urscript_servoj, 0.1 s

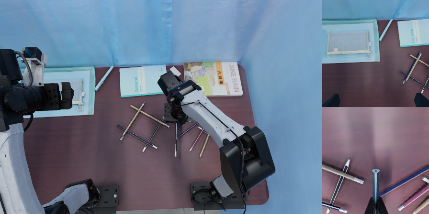R joints 28 97 68 -61 0 33, 264 -90 72, 1 0 -100, -8 -100 -1, 6. L joints 12 76 99 -84 7 10, 273 267 313, 50 -1 -87, -1 -100 1, 95. Camera 15 -13 867, 35 -2 -93, -4 -100 1
servoj([0.4904, 1.6856, 1.1897, -1.0582, 0.0032, 0.5674]) # right
rq_move(239) # right
servoj([0.2133, 1.3200, 1.7192, -1.4624, 0.1254, 0.1793]) # left
rq_move(0) # left

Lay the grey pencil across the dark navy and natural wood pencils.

servoj([0.6189, 1.8265, 1.3473, -1.0933, 0.0049, 1.1150]) # right
rq_move(255) # right
